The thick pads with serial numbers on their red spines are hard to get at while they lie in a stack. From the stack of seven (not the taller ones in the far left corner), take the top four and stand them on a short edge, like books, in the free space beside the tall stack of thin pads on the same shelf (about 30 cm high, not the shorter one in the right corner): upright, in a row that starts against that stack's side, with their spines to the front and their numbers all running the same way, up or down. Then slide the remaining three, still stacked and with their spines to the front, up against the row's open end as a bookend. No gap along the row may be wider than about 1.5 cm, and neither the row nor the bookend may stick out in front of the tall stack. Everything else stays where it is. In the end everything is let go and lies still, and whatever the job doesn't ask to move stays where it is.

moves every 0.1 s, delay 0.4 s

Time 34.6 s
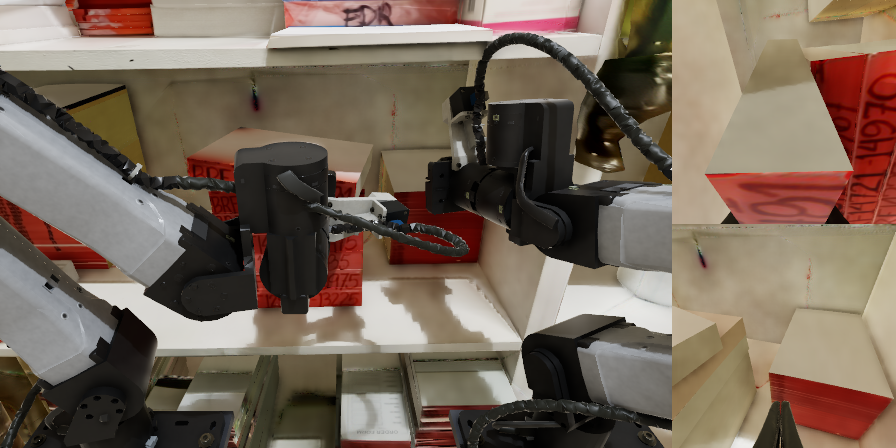C529 R535551382476522594597500525003 L490550367499502600490599498034

L499493499501499494490
L500497500501500496490
L502498500
L503500500
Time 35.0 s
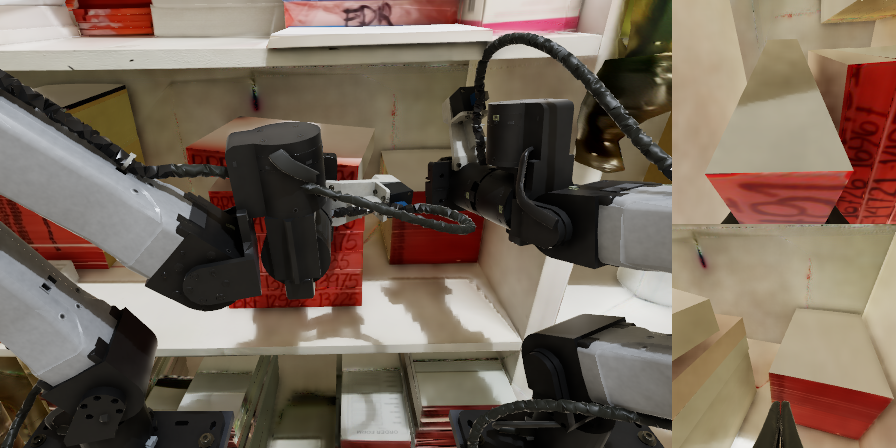C529 R535551382476522594597500525003 L491545367499500600495600499034

L503502500
L503504500500502502490
L504504500500502503490
L503504500500502503490
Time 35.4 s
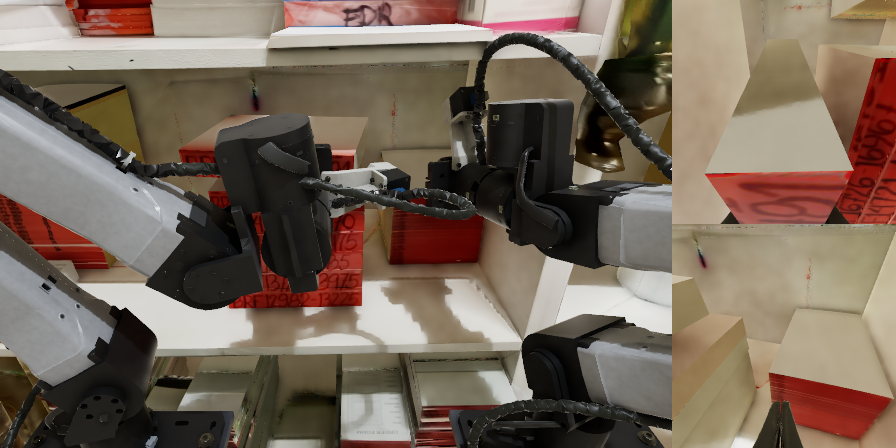C529 R535551382476522594597500525003 L490543367496499600501600501034

L491499507501502495490
L478494513502502487490
L477495513502502487490
L470495515502501483490
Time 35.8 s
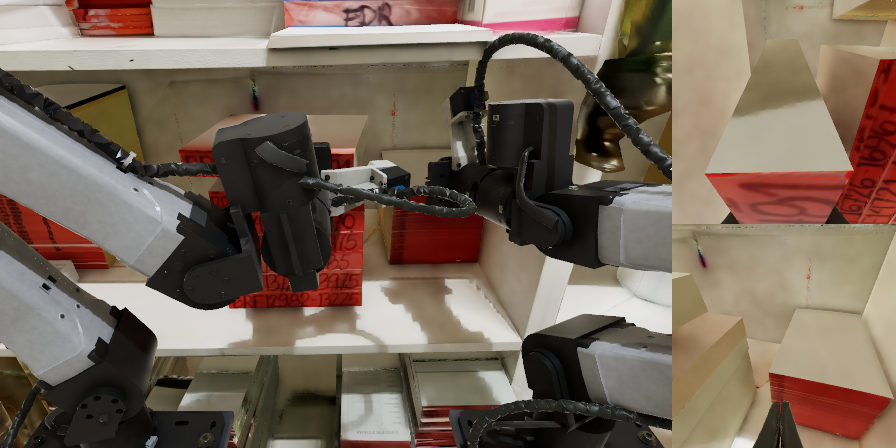C529 R535551382476522594597500525003 L490543367496499600501600501034

L470497516502503482490
L482501512501505487490
L481498511502507484490
L481496512503509481490
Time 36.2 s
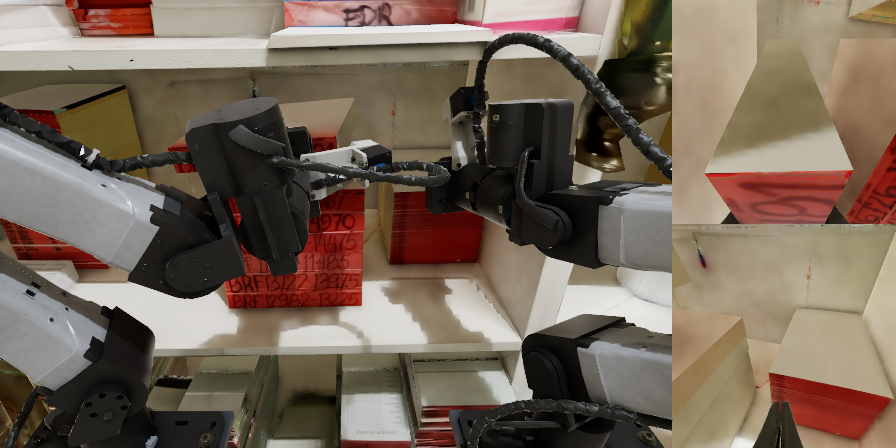C529 R535551382476522594597500525003 L484539371496497600513599504034

L476491513506510478490
L468485512507506475490
L479487507507506479490
L481483506509507478490
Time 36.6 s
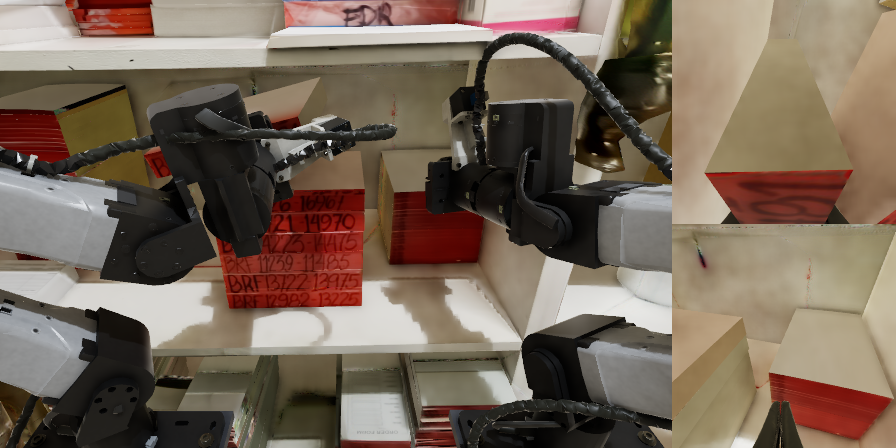C529 R535551382476522594597500525003 L475537375495495600527596506034

L479477506511508476490
L483476503512508478490
L475470503515505476490
L471464504518506474490
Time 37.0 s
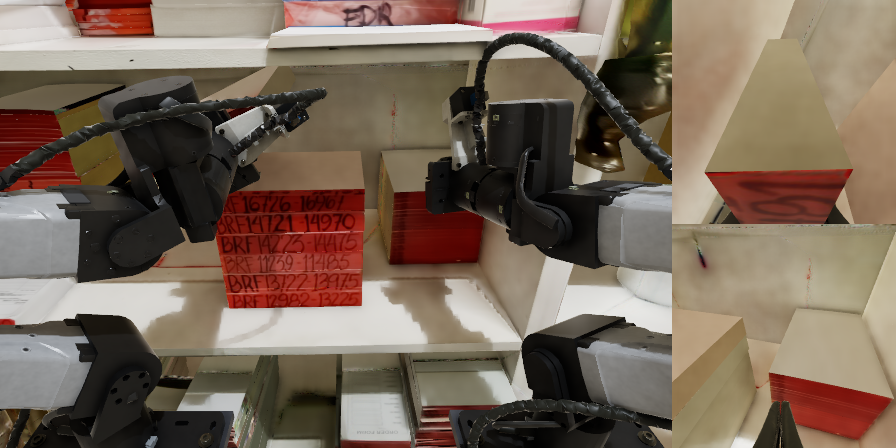C529 R535551382476522594597500525003 L464535380494493600543590509034

L468464509519507473490
L463464511520507473490
L468467514519508475490
L474464516520511477490
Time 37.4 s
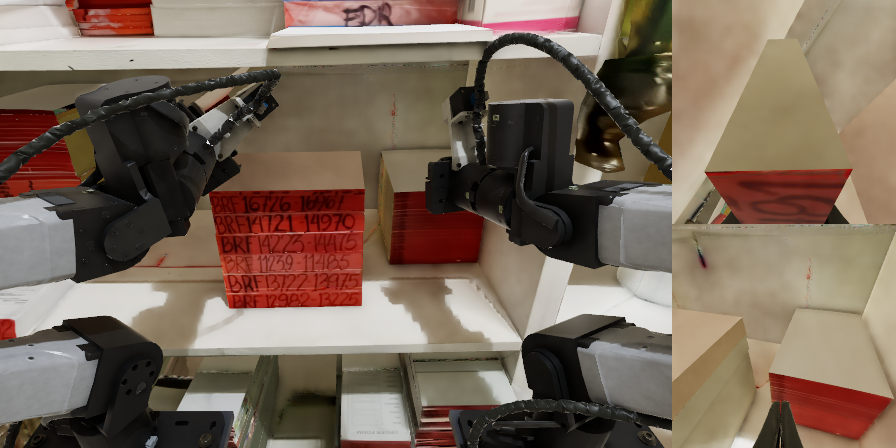C529 R535551382476522594597500525003 L457535383495492600555583509034

L486455509523511482490
R489502500499494499500 L487448509525510484490
R477504499499488499500 L483441510527508486490
R472505499499485499500 L480437511528507489490
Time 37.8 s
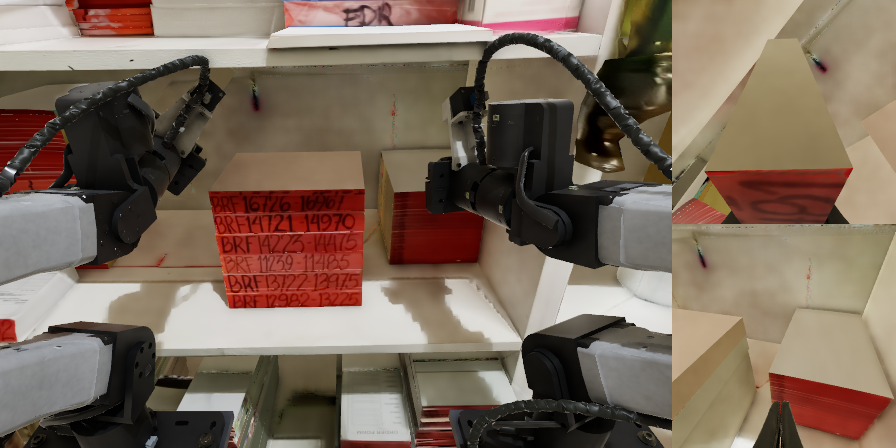C529 R535551382476522594597500525003 L442540391491499600570571507034

R477501499500488499500 L484430505530503494490
R485496499502492500500 L492419500532501499490
R492492499503496501500 L500410497535501503490
R494491500504497501500 L501408497535501504490
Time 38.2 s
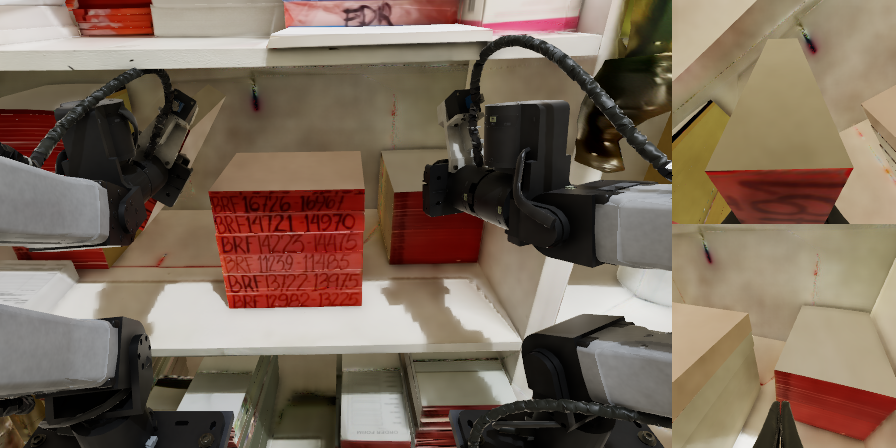C529 R532552382471525593596500530003 L437550397498510600583556496034

R496492501503498501500 L498411496534499504490
R496492501503498500500 L496415496532497504490
R497494501 L497422495531497505490
R489497500502495500500 L486439501525498502490
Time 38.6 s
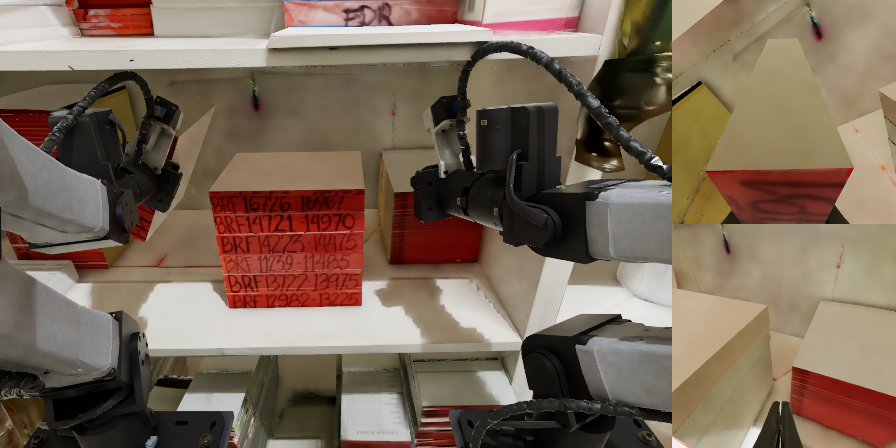C529 R528554381465527590593500536003 L434553398500512599587549494034

R481499500501491500500 L476459508519499498490
R475501499500489500500 L469479515511501494490
R475503499499489499500 L466497518505501492490
R476502499499490499500 L469504517503503490490
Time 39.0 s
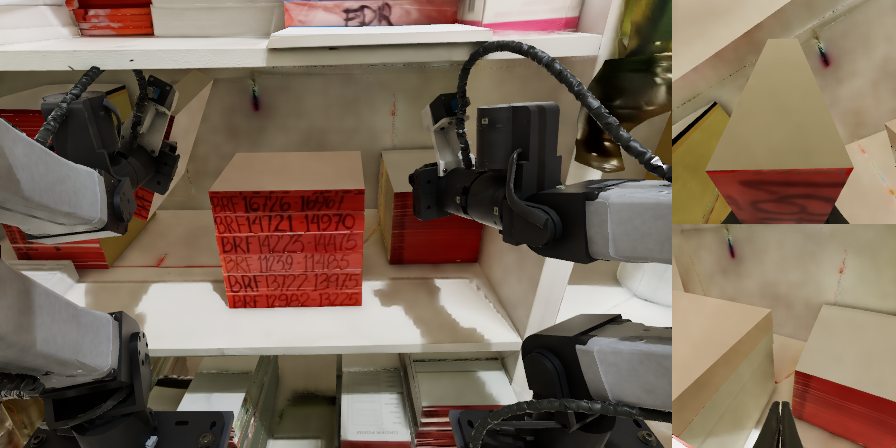C529 R527553381463525590592500538003 L434543399501501600587549499034

R479500501499492500500 L474503515504505491490
R486495502500495501500 L475500514504505492490
R493491502501497501500 L474498513505505493490
R498490502 L477494511506504495490
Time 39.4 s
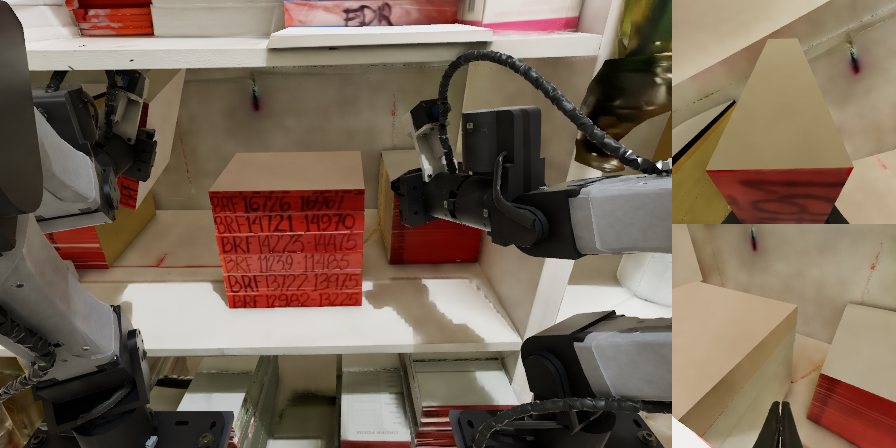C529 R520556381454528584588499548003 L423543405497500600592540502034

R499488502503500502500 L475495508506502496490
R500490502 L473498504504501496490
R500491502 L475496506505500499490
R501492502 L478496508505500501490
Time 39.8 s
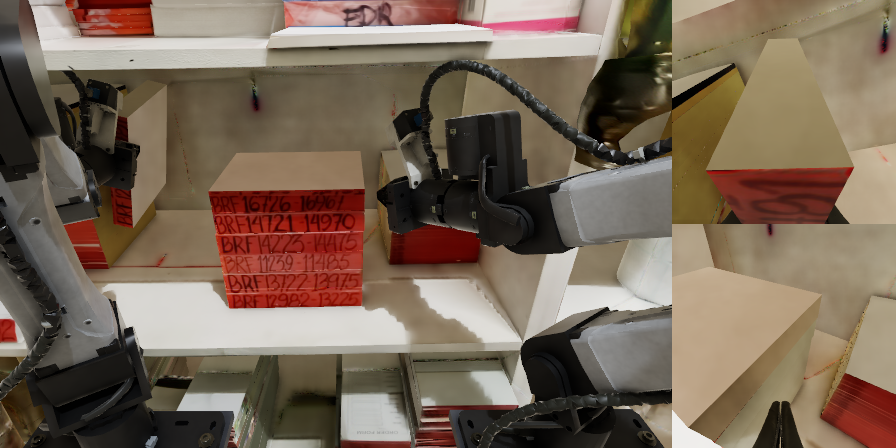C529 R516559381450532580585500553003 L413550410499508600597526499034

R501494502 L483495507506498504490
R501497501 L482494504507496507490
L483494500507495508490
L483494498507494509490
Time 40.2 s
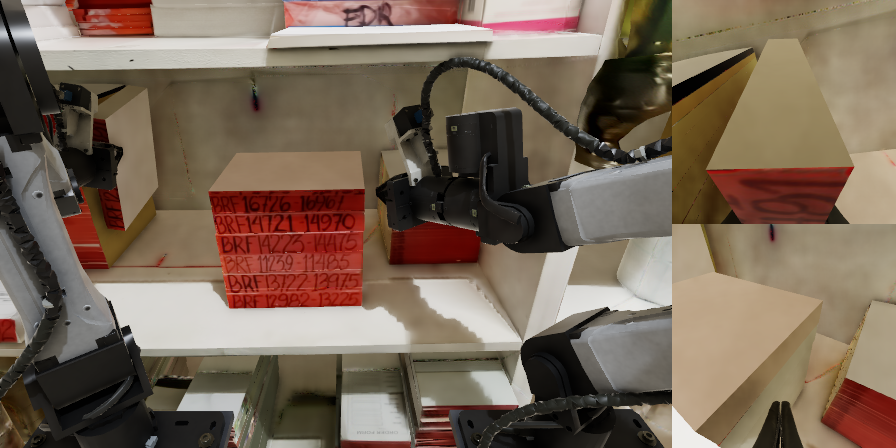C529 R516557381449530581584500554003 L405552412500510600599517498034

L482502497505493508490
L482510497503493506490
L483524495498492502490
L483535492494491499490
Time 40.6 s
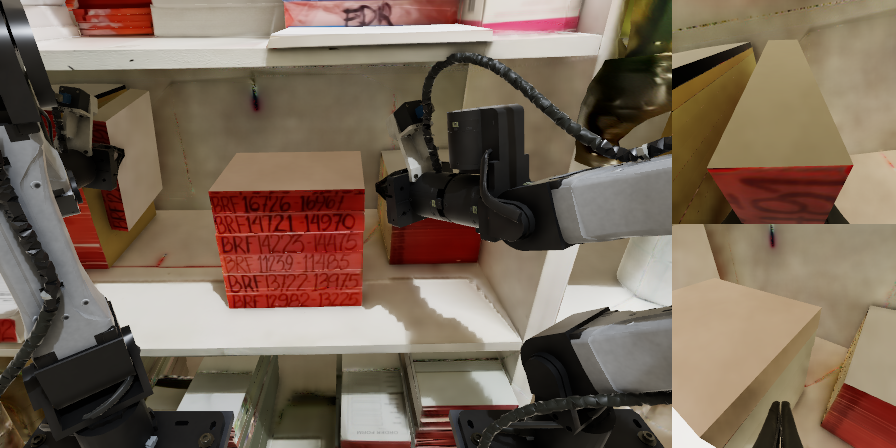C529 R516556381449529581584500554003 L404554414503509600599515496034

L484542490491491497490
L484544489490491496490
L485547488489491495490
L486551487487490494490
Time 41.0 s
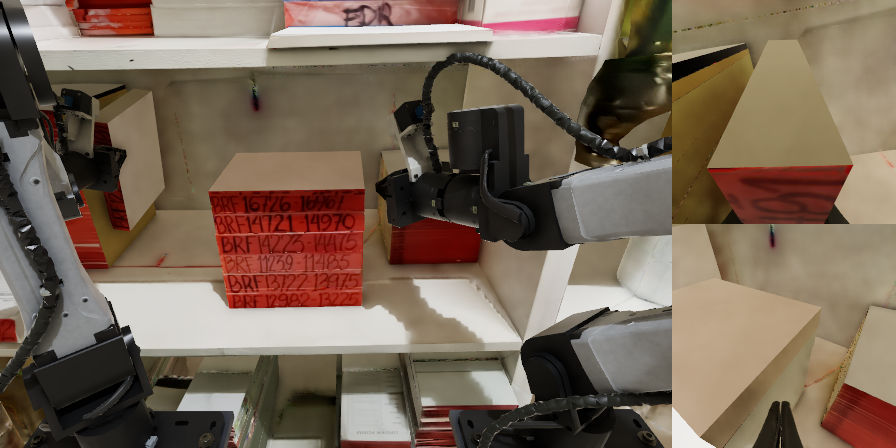C529 R516556381449529581584500554003 L405554415505508600599516494034

L487555486485491493490
L487559485484490492490
L488561484483490491490
L488564484482490490490
L489567483481490490490
L489570483480490489490
L489570483480490489490
L489570483480490489490
L489570483480490489490
L489570483480490489490
L489570483481490489490
L489570483481490489490
L489570483480490489490
L489570483480490489490
L489570483480490489490
L489570483480490489490
L489570483480490489490
L489570483480490489490
L489570483480490489490
R500500500 L500500500500500500490
hold
L499502500
L499502499
L499502497
L499503497
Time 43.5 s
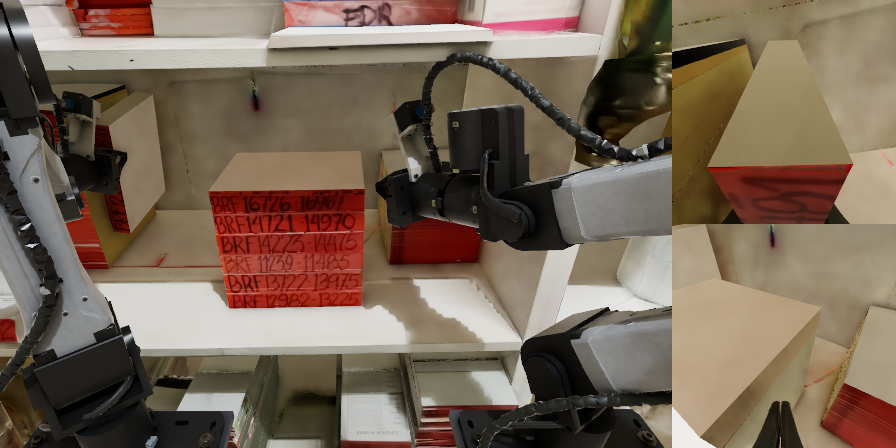C529 R516556381449529581584500554003 L405555415505509599599516494034

L506493495504500503490
L513483492508501507490
L513489488505500505490
L511496484502499504490
L509508484499498502490
L506522487495498499490
L501530489493497498490
